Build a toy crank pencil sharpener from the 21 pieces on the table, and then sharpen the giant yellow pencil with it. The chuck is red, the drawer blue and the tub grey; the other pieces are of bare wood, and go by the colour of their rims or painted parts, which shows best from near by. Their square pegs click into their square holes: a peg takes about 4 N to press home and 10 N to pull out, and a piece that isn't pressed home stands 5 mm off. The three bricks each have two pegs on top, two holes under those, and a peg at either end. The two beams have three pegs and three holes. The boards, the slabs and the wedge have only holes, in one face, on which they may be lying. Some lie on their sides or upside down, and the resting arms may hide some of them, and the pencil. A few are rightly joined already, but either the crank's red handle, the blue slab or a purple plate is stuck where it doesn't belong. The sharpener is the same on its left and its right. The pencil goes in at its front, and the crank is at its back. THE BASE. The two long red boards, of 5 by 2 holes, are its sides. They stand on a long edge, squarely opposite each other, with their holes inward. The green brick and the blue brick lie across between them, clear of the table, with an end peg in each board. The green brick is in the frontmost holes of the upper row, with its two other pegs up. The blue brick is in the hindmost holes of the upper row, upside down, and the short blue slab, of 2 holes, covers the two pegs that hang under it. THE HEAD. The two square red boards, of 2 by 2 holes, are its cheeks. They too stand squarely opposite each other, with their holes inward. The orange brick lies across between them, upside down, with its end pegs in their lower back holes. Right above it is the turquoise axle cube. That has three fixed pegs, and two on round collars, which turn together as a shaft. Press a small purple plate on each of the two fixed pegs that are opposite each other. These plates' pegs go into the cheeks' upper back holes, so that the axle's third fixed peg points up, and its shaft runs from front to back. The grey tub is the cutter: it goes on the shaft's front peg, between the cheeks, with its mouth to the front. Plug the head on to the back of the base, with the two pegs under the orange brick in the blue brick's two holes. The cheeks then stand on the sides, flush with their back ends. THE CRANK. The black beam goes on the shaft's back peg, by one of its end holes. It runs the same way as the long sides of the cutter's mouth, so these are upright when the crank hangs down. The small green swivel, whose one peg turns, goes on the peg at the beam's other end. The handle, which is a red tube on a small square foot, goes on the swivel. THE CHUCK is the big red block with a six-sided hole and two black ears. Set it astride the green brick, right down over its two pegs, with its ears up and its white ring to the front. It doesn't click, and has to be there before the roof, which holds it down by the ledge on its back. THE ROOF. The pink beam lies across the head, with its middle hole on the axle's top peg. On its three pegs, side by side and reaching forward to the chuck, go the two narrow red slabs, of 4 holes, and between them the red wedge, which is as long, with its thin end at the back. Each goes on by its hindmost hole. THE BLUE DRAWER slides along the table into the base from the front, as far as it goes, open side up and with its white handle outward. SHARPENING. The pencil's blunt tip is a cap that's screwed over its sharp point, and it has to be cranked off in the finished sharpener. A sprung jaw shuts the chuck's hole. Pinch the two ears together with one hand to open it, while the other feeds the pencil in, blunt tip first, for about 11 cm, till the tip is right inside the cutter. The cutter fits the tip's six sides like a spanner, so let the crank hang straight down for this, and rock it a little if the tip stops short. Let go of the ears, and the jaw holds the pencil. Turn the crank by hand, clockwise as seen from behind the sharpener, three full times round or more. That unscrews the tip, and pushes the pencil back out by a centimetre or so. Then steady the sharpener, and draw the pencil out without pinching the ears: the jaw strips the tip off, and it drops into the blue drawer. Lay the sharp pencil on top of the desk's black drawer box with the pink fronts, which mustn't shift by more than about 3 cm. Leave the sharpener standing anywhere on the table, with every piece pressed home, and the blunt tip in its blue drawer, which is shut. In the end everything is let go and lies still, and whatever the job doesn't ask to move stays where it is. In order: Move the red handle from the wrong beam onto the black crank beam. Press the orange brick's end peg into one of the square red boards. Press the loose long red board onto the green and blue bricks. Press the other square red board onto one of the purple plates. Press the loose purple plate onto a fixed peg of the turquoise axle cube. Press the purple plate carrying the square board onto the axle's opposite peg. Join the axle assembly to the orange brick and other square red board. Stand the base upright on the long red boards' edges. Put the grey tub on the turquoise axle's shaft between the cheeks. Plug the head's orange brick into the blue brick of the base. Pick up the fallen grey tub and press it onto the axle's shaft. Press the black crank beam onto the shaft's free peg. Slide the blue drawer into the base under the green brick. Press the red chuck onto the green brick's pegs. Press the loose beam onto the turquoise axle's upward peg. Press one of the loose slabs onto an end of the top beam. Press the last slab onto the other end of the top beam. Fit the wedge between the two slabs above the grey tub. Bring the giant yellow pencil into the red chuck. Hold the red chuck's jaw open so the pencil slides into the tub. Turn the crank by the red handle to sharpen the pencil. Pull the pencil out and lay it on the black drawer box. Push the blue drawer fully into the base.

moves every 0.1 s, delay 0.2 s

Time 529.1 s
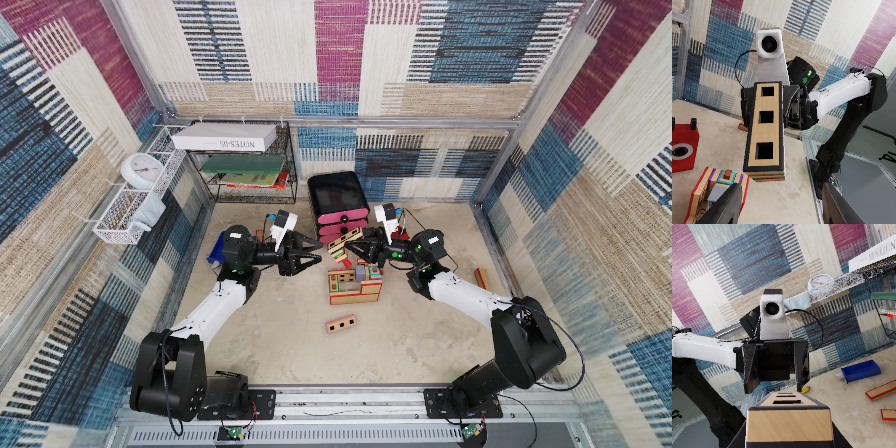C551 R510642351401485508501541591031 L495647347600495501499460408053

L497510504495498500500
L497511504494498501500
L497512504493498501500
L497512504493498501500
L497511504494498501500
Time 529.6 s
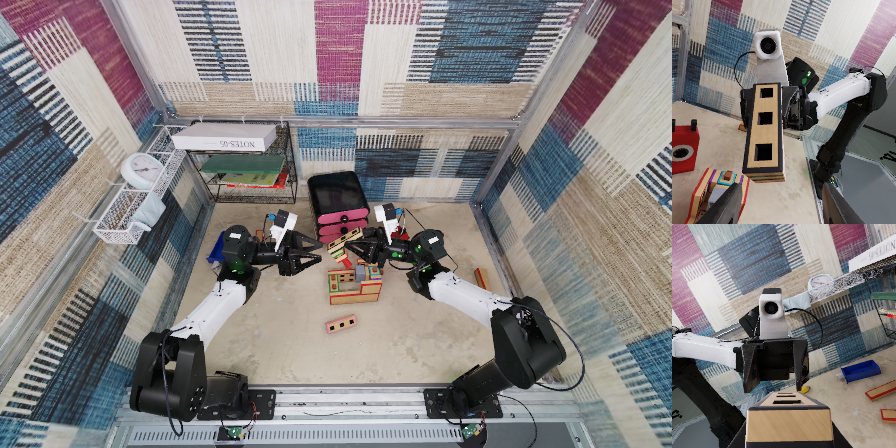C551 R510642351401485508501541591031 L495646347600495501499460408053

L497510504495498500500
L497510504495498500500
L497510504495498500500
L497511504494498501500
L497512504493498501500
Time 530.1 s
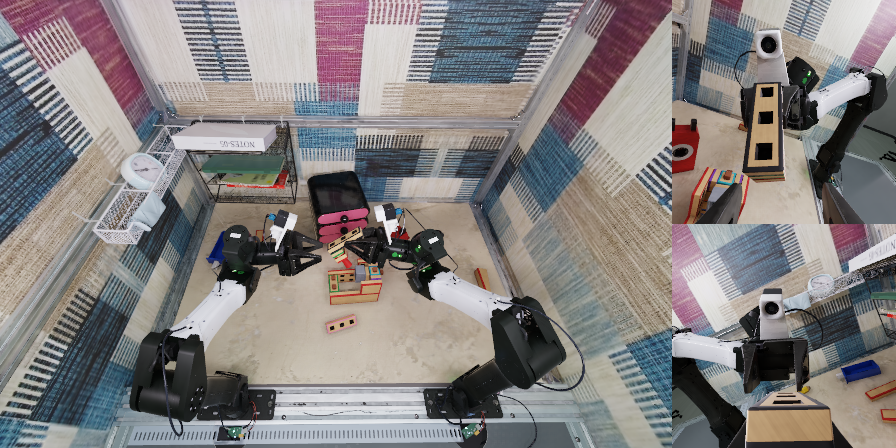C551 R510642351401485508501541591031 L495646347600495501499461408053

L497512504493498501500
L497511504494498501500
L497510504494498500500
L497510504495498500500
L497510504495498500500
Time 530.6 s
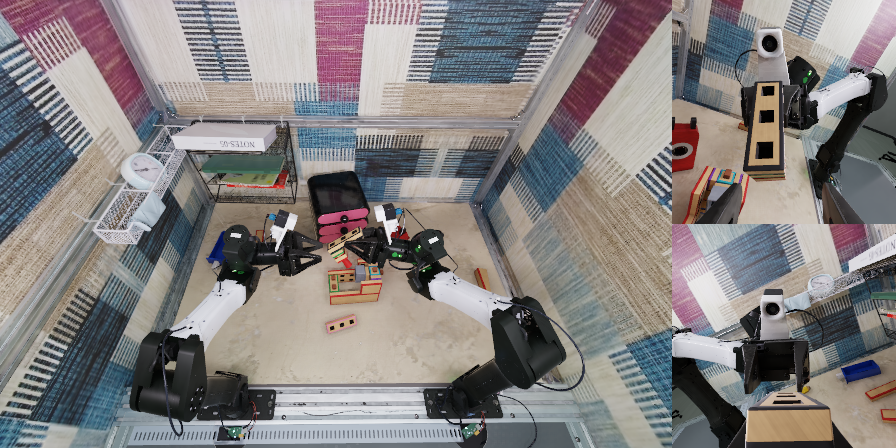C551 R510642351401485508501541591031 L495647347600495501499460409053

L497511504494498501500
L497511504494498501500
L497512504493498501500
L497511504494498500500
L497510504494498500500
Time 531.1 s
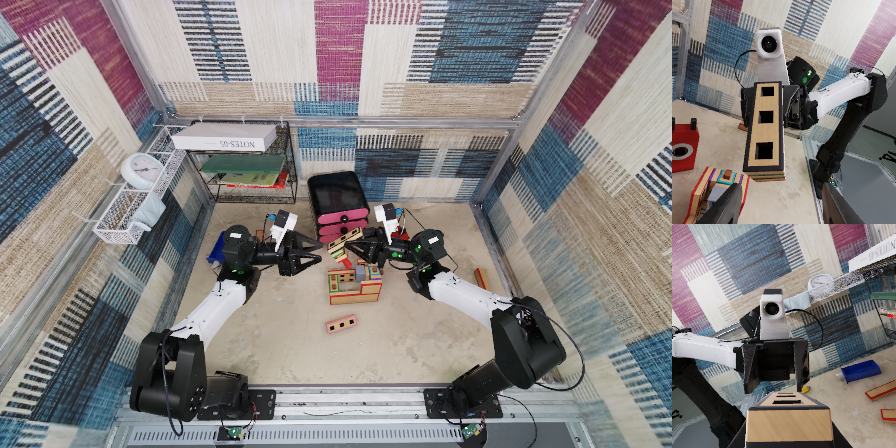C551 R510642351401485508501541591031 L495647347600495501499460408053

L497510504495498500500
L497511504494498501500
L497512504494498501500
L497512504493498501500
L497511504494498501500
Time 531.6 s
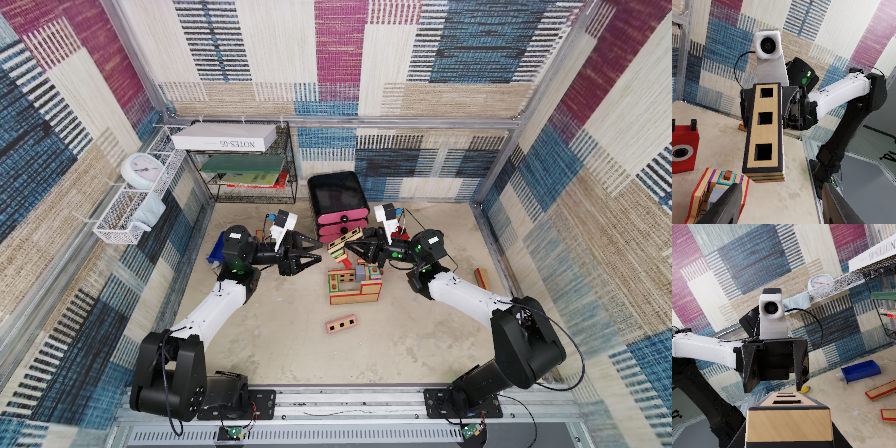C551 R510642351401485508501541591031 L495646347600495501499460408053

L497511504494498500500
L497510504495498500500
L497510504495498500500
L497511504494498501500
L497512504493498501500
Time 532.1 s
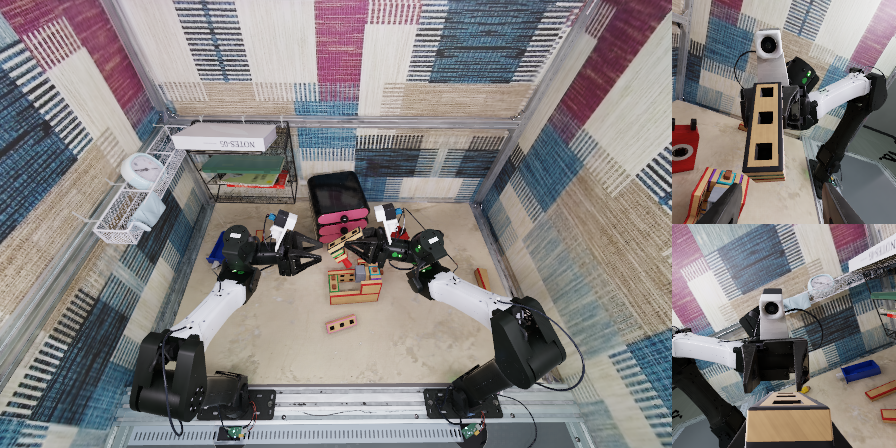C551 R510642351401485508501541591031 L495646347600495501499461408053

L497512504493498501500
L497511504494498501500
L497510504494498500500
L497510504495498500500
L497510504495498500500
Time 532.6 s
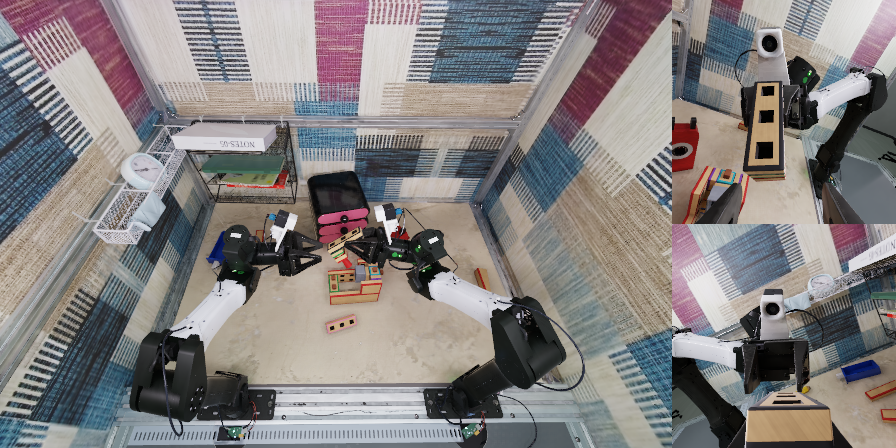C551 R510642351401485508501541591031 L495647347600495501499460409053

L497511504494498501500
L497512504494498501500
L497512504493498501500
R504482509501502500490 L496516508496497501500
R507464518502504500490 L496521513498496502500
